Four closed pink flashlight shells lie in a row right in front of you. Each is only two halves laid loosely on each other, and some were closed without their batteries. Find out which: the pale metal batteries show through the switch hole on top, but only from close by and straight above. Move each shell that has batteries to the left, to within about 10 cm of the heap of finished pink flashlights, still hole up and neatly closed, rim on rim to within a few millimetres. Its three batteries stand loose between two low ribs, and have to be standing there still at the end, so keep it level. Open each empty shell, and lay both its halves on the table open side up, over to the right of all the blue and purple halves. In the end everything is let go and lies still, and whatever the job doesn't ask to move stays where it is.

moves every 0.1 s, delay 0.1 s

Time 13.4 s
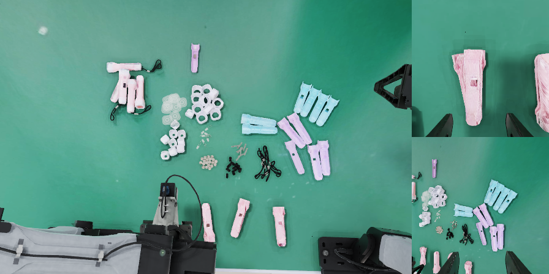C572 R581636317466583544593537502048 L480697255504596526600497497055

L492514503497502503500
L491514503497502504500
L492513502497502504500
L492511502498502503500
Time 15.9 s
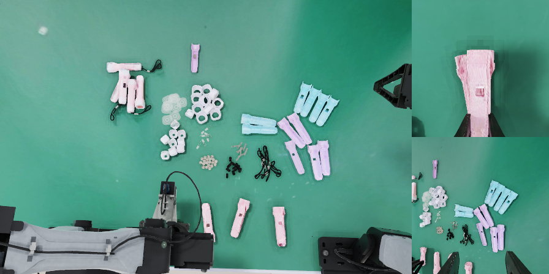C572 R579636318463582544592540503048 L476700256500598522600501494018

R461512506496498521500 L518458514501498478490
R457511505495498524500 L521458522502498474490
R456511504494498525500 L521462527502500474490
R455511504493498526500 L520468531502501476490
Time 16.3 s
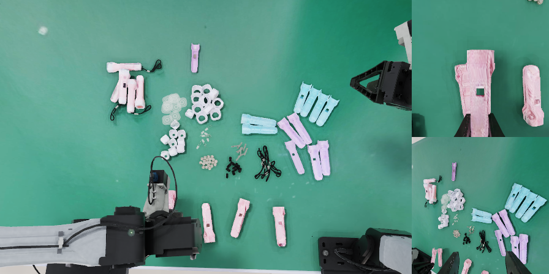C572 R570640321449574544584554506048 L480690261520595523598479500018

R455512503492498526500 L519473531502502477490
R456512502491498526500 L516480530502504478490
R456513501490498526500 L516483528502505478490
R457514501489497526500 L517484527501505478490
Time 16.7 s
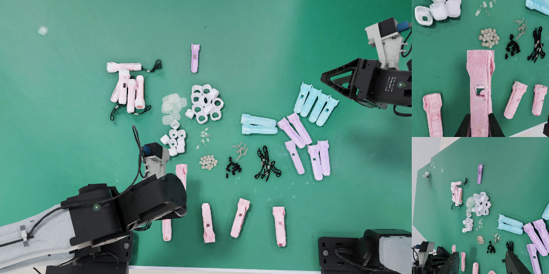C572 R557643325431559543568573509048 L487682275546584529587451504018

R457516500487497526500 L518484526501506478490
R458518500486497525500 L518484525500506478490
R459519499484497525500 L519484523500506477490
R460520499483496524500 L520485522499506477490
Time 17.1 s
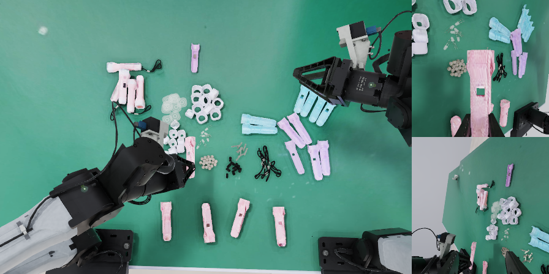C572 R542646329415535540544589515048 L494675290568565535568427503018

R461522499481496524500 L520486521498506477490
R462524499481496522500 L519486522497505477490
R464526499479496521500 L519487522496504477490
R469525501479497518500 L519487522495504476490
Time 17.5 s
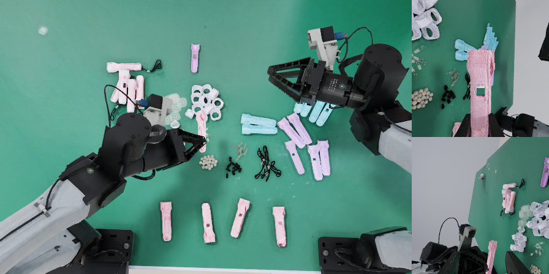C572 R530648331407515534522596516048 L500669301581545537549413499018

R474524502480498515500 L519488522494503476490
R484520501482499509500 L512495510492503484490
R490517502485500506500 L510497508491503486490
R493512504490501504500 L511492511494502485490
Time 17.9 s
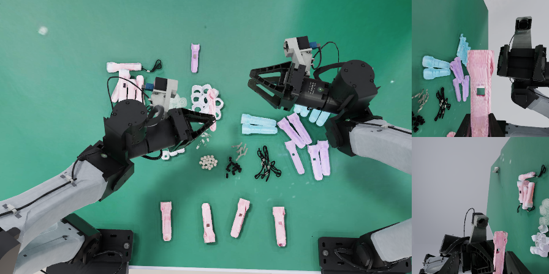C572 R523653331404503529505600506048 L505665310589525537528404498018

R492511504493501503500 L511492515495502485490
R494511504494501502500 L508497508494502490490
R496509504495502501500 L507495507494502492490
R498508504495502500500 L508490508497502491490
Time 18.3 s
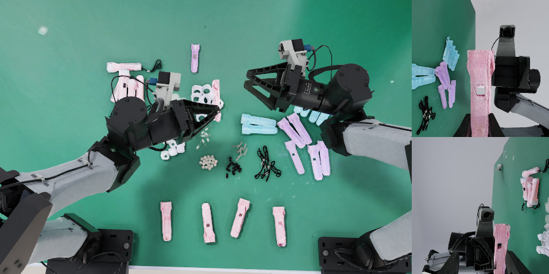C572 R521654331404501528501600502048 L508663315592513537514401500018

R498508504496502500500 L508489511498501491490
R498507504497502500500 L508489511498501492490
R498508504497502499500 L508488510499501492490
R498506503 L508486510500501492490
